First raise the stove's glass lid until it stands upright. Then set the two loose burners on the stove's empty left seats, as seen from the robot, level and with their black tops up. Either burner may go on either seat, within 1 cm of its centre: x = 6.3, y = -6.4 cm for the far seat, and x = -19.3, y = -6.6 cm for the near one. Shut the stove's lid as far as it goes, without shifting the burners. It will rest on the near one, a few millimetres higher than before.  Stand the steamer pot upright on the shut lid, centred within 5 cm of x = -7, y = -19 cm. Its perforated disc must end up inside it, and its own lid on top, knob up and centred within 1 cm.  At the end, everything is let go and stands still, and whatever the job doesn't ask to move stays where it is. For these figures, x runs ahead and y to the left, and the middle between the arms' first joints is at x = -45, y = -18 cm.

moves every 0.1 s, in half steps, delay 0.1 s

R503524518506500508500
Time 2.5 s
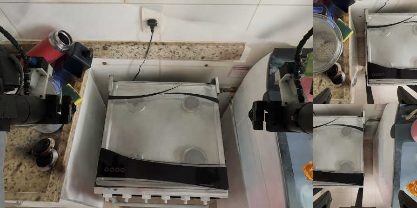C561 R571620306503588547600499497093 L435620312505588547600497494093

R506550534511502517500
R504546536513502517500
R502542546523500521500
R499538556531500524500
R498530546529500523500
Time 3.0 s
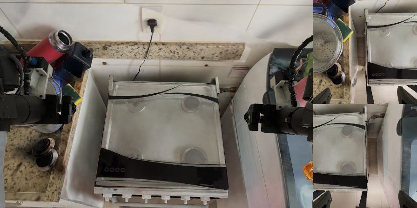C561 R572632309496588547600507495093 L435620312505588547600497494093

R496532546531500524500
R496534548533500526500
R494526538529500523500
R494532538529500525500
R494536536531500526500
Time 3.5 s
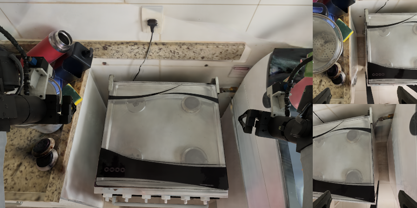C561 R572646314484582555597523494093 L435620312505588547600497494093

R493534528527500525500
R491536524525500525500
R489536523529498527500
R491538516525500525500
R488542509523500527500
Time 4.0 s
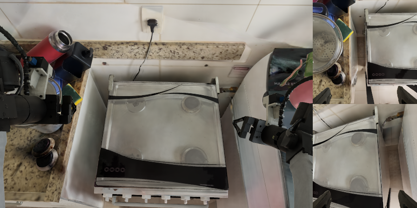C561 R572659314474575560592538493093 L435620312505588547600497494093

R486540509525500527500
R486542505523500527500
R482546499519500529500
R482546497519500529500
R482542495519500525500
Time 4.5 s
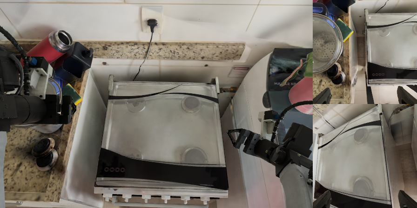C561 R569673311465567565585552492093 L435620312505588547600497494093

R479544489519500525500
R477544489519500525500
R482530493517500521500
R482530493517498519500
R482530493519498519500
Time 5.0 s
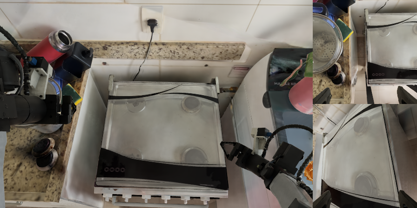C561 R565686306457560567576565491093 L435620312505588547600497494093

R484544491517500517500
R484542495515500513500
R494516508518498505500
R503506516520498501500
R505506516518498499500
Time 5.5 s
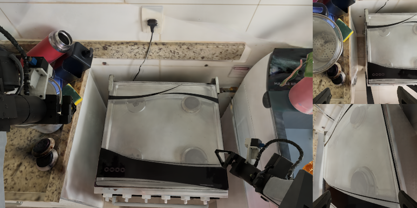C561 R562697302453555569570571491093 L435620312505588547600497494093

R500514508512498503500
R498514506510498503500
R498504506512498501500
R496502506512498501500
R496502504510498503500
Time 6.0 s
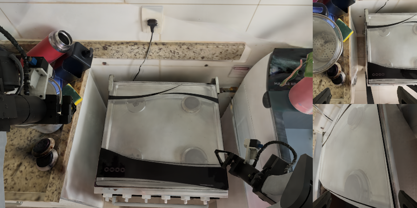C561 R563702303453554570570571493093 L435620312505588547600497494093

R496506504508498504500
R494506502508498506500
R494502502508498504500
R494496502508498506500
R494490502506498506500
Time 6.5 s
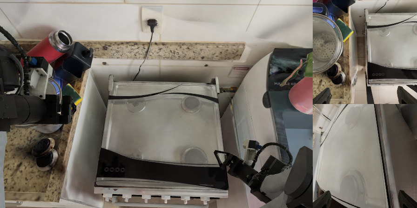C561 R563705304454553571571570493093 L435620312505588547600497494093

R494490500506496506500
R492490498504496506500
R492490498504496506500
R494492498504498504500
R496494498
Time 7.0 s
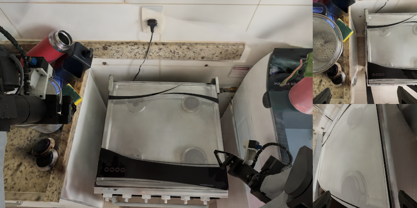C561 R563704304453552571570571495093 L435620312505588547600497494093

R498498498
R498498500
hold
hold
hold
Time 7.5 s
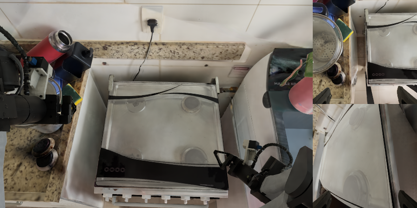C561 R562704304452550572569572496093 L435620312505588547600497494093

hold
R492502498500500502500
R484504497500500504500
R476504497500500508500
R472502501501500510500
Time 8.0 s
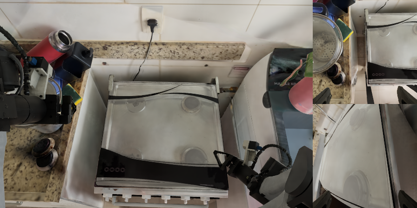C561 R561704303452549573569573496093 L435620312505588547600497494093

R474494505501500510500
R474494501499500512500
R478480499507494516500
R474464499517486521500
R464450500523478525500
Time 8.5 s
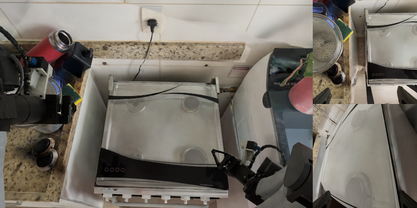C561 R560703304453548574568573496093 L435620312505588547600497494093

R454436496529470529500
R444424493536464530500
R435410491544460534500
R437402491544460536500
R442392495546460538500
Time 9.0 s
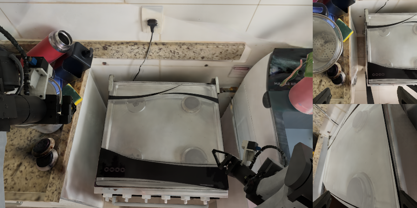C561 R560703304452546575566575496094 L435620312505588547600497494093

R446380497544462542500
R450368499542464546500
R454360498542464548500
R456360498541464550500
R456360498540462548500
